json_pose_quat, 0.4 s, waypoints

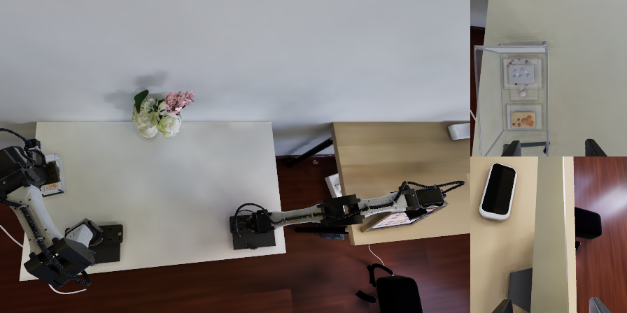R 7 -938 200, -21 -72 -66, -93 -5 36, 54. L 227 427 141, 36 6 -93, 16 -99 0, 46. Camera 4 -6 1158, 24 -21 -95, -8 -98 19
{"right": {"position": [0.007, -0.938, 0.200], "rotation": [0.380, 0.708, -0.575, 0.157], "gripper": 0.054}, "left": {"position": [0.227, 0.427, 0.141], "rotation": [0.015, -0.980, -0.078, -0.182], "gripper": 0.046}}

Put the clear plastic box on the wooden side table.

{"right": {"position": [0.011, -0.942, 0.205], "rotation": [0.389, 0.704, -0.569, 0.168], "gripper": 0.057}, "left": {"position": [0.226, 0.427, 0.141], "rotation": [0.015, -0.980, -0.077, -0.182], "gripper": 0.045}}
